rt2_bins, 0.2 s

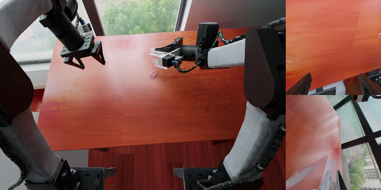R 456 -56 70, 32 90 -30, 56 8 83, 11. L 370 178 111, -13 -28 -95, 3 -96 28, 80. Camera 53 -3 559, 40 1 -91, 0 -100 -1

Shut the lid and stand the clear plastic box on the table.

0 128 128 128 139 159 119 237 128 128 128 128 128 128 36
